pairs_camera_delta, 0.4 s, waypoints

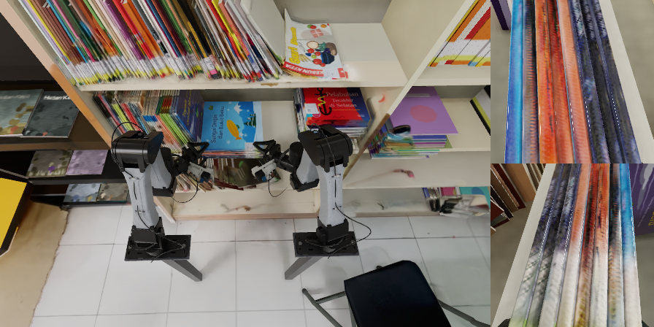R 47 -52 1025, -82 -38 42, -13 -60 -79, 71. L -154 -50 1024, 73 -49 48, -13 59 80, 70. Camera 896, 0 -50 -87

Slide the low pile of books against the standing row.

R: position x=-5 y=+0 z=+2 rotation rx=+0.7 ry=+1.9 rz=+1.3 grip=-10 | L: position x=-2 y=+4 z=-5 rotation rx=-1.1 ry=+1.1 rz=+1.6 grip=-11
